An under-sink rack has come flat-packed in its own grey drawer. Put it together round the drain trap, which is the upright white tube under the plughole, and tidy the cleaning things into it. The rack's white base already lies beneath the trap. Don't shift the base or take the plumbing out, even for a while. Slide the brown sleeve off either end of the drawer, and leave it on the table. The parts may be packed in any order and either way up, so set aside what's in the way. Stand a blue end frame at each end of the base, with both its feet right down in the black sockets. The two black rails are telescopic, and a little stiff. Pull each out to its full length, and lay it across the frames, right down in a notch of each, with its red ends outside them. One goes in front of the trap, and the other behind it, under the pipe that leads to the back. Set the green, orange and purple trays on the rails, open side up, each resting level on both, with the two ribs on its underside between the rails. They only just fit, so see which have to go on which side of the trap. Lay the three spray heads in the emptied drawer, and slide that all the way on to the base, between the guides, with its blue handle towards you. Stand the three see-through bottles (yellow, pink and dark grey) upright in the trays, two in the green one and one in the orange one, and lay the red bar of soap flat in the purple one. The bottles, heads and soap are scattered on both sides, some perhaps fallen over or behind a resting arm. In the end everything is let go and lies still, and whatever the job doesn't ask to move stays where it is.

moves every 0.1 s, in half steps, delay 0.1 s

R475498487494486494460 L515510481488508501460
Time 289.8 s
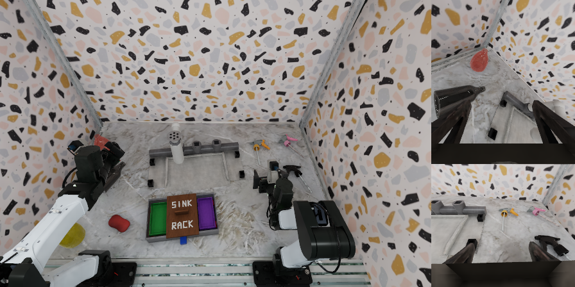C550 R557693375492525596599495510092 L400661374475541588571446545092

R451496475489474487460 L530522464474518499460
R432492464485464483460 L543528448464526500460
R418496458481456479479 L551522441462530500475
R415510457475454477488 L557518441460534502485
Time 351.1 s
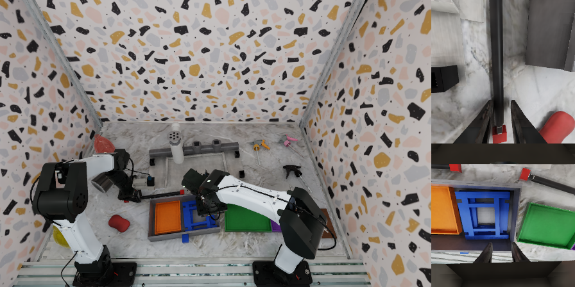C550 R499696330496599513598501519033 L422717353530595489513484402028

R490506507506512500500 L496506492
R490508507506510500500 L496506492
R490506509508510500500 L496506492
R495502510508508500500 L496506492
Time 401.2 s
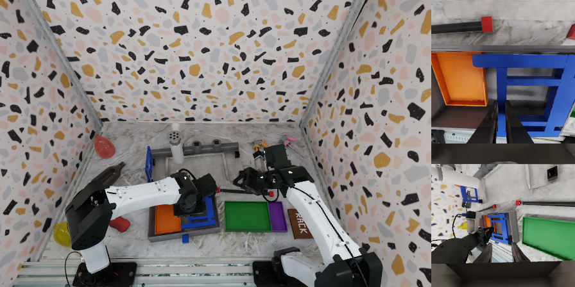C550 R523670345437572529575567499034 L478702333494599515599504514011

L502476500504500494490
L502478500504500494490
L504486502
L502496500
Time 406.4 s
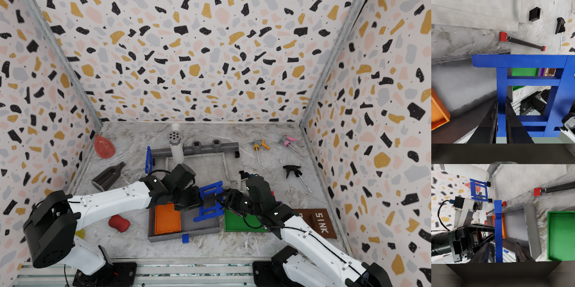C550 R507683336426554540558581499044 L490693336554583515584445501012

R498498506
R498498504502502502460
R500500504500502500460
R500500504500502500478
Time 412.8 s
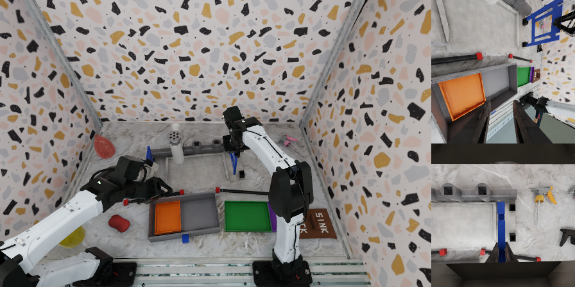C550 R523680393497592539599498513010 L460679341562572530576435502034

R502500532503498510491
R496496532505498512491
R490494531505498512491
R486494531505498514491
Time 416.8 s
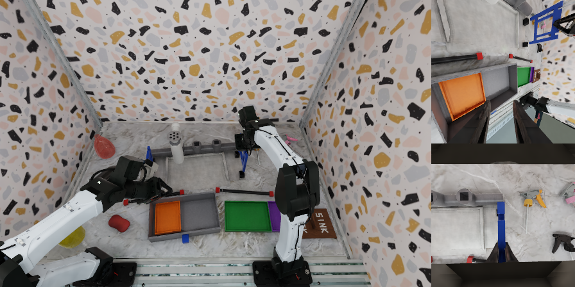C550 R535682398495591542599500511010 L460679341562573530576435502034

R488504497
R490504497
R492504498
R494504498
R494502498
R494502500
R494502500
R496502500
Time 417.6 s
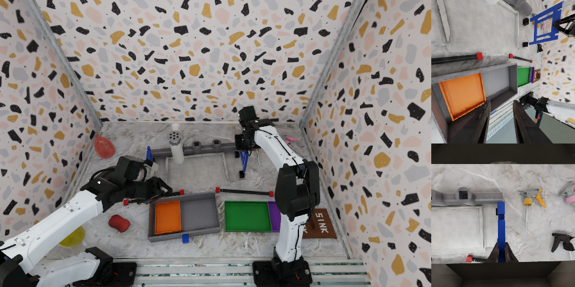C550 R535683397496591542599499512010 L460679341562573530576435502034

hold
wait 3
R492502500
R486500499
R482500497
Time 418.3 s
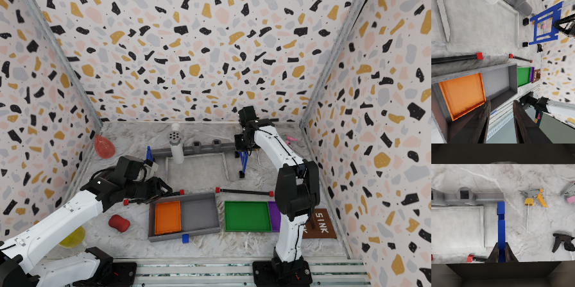C550 R534683397495591541599500512010 L460679341562573530576435502034

R482500497
R490500501
hold
R502500504
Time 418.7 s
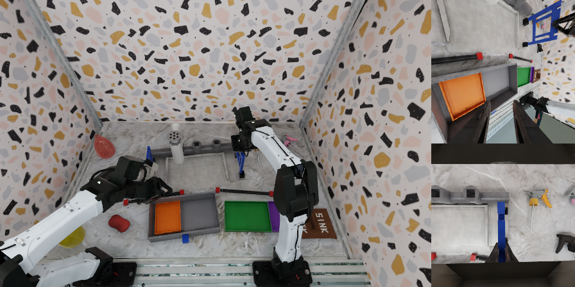C550 R531683396494591541599500514010 L460679341562573530576435502034

R504500504
R504500504
R504500504
R504500504
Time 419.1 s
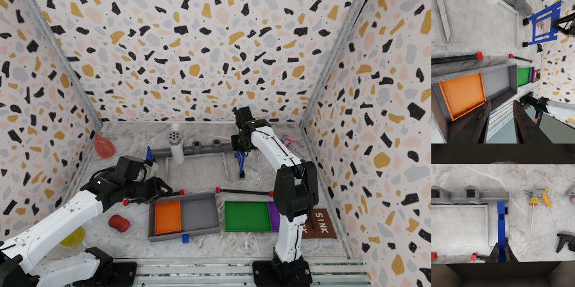C550 R531683396494591541599501513010 L460679341562573530576435502034

R504500504
R502500504
R502500504
R502500504
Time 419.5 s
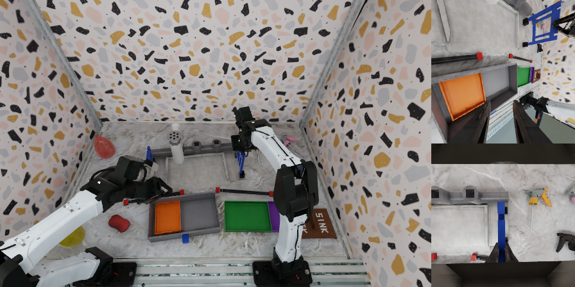C550 R531683396494591541599501513010 L460679341562573530576435502034

hold
hold
hold
hold
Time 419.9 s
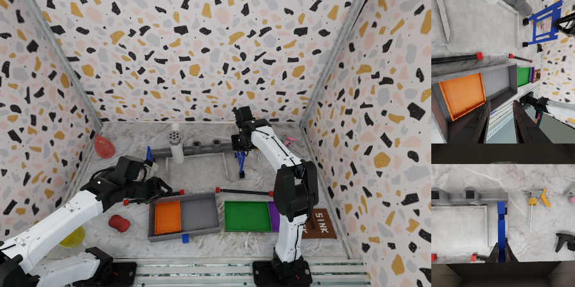C550 R531682397494591541599500513010 L460679341562573530576435502034

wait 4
R506500502
R510500503
R508500502
R506500502
R504500502
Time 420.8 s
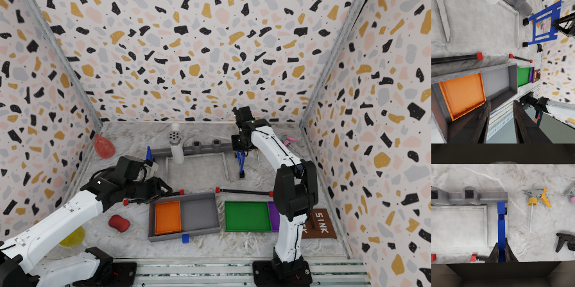C550 R531683397495591541599500512010 L460679341562573530576435502034

hold
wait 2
R506500502
R510498503
R506498502
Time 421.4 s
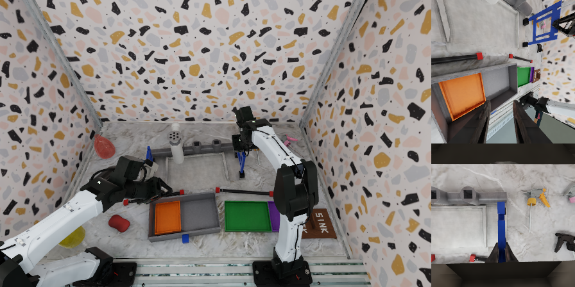C550 R532683397495591541599500512010 L460679341562573530576435502034

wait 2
R496498498
R496498498
R496498498
hold
R492498498
R486498497
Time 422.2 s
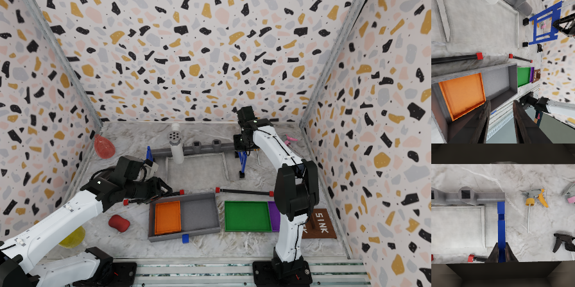C550 R533683397495591541599500512010 L460679341562573530576435502034

R484498497
R490498499
R490498499
R490498499
R492498498
R492498498
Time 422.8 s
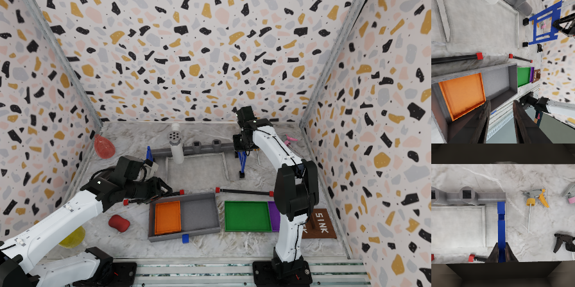C550 R532683397495591541599500513010 L460679341562573530576435502034

R496500498
hold
hold
hold
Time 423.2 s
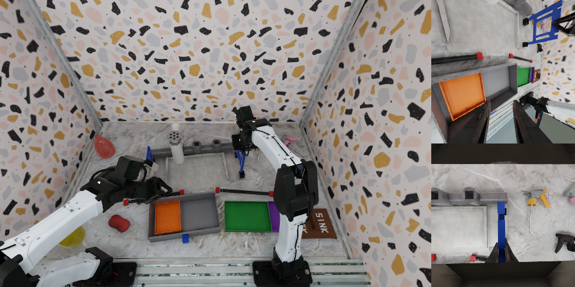C550 R531682397494591542599500513010 L460679341562573530576435502034

R506502498
R510502497
R510502497
R510502497
R508502498
R508504498
R504504496
R504504496
R504502496
hold
R502494502
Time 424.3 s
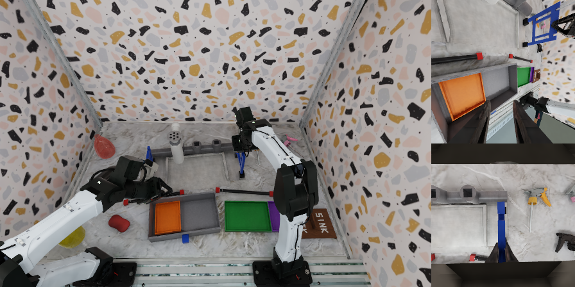C550 R532683396495591540599500513010 L460679341562573531576435502034

R502494502
R500494502
R500494502
R500494500
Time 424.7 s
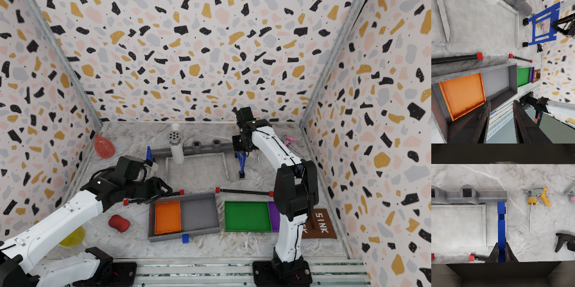C550 R532683397495591541599500513010 L460679341562573531576435502034

R500494500
R500494500
R500494500
R500496500
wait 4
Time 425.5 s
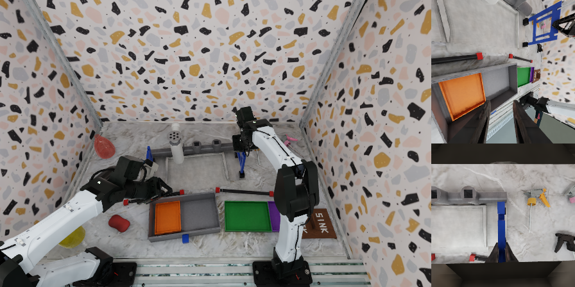C550 R532683397494591541599500513010 L460679341562573531576435502034

hold
R502502502
R504504504
R502510504
R502516502
R500522502
R500518502
R498516504
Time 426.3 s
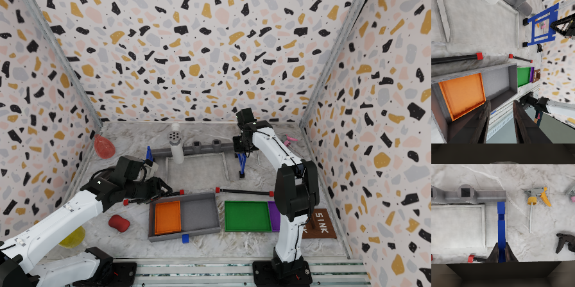C550 R533685397494591541599500513010 L460679341562573531576435502034

R498518502
R498522502
R498518502
R498520500
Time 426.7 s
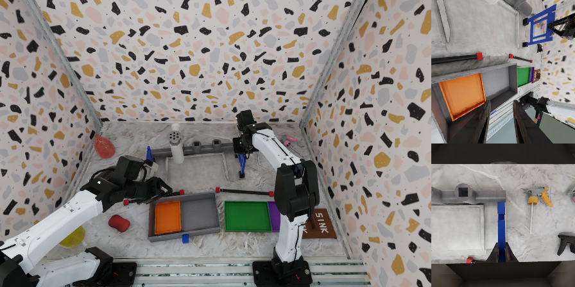C550 R533687397495591542599500513010 L460679341562573531576435502034

R498520500
R498524502
R498518502
R498514500
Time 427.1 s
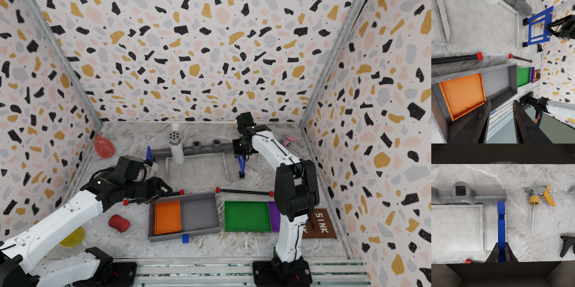C550 R533689397495591542599500513010 L460679341562573531576435502034

R498510500
R498508502
R498506502
R498506500
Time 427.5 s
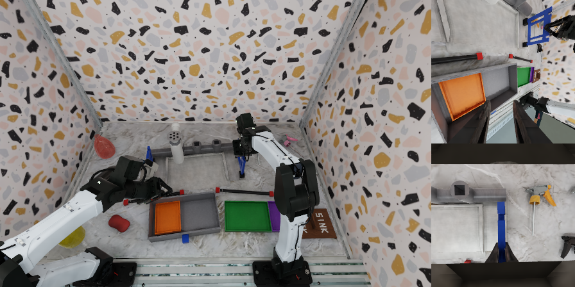C550 R533690397495591542599500513010 L460679341562573531576435502034

R498506500
R498506502
R498506502
R498506500
R498506500
R498506500
R498506502
R500506502
R500506502
R500506502
R498504500
hold
R500504500
R500504500
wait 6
R496502500500500494491 L490496505510514505518
R490502499501500488491 L481492511519528509518
R488502499503500482491 L475486513525540515510
R484502497503500478491 L476486509529548516500
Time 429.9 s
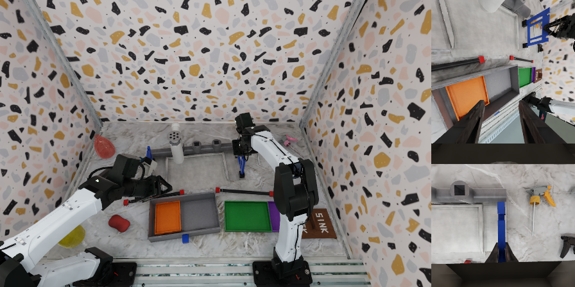C550 R532690397497591542599498513010 L458678344561573532578437496052

R490502499503500482491 L480488501529554518500
R494500498501500490491 L478490497529556518500
R494500500501500490525 L478490497529556518500
R494500498501500490525 L478490497529556516500
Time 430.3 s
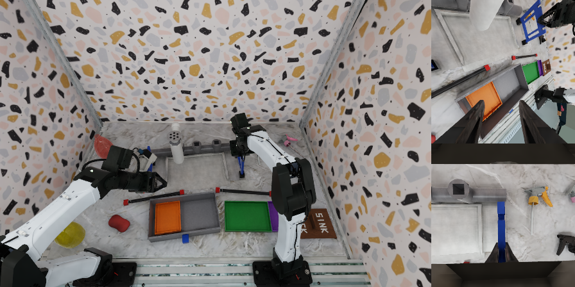C550 R531690397501591542599493512012 L453675348560574530580447471052

R494500498502500492520 L480490495527558517500
R502490498504502496500 L480490495527558517500
R516456491 L482490495525556517500
R523430483504500500500 L484490493525552515500
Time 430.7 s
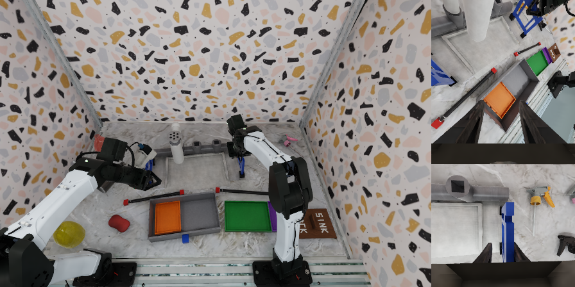C550 R530692397504591541599489514034 L448673351559576527575461446052

R525418479 L487494489519544511500
R529426474504484502500 L485494491519546511500
R534446470502468504500 L484492493521548511500
R542476460498456504500 L482488499525552513500
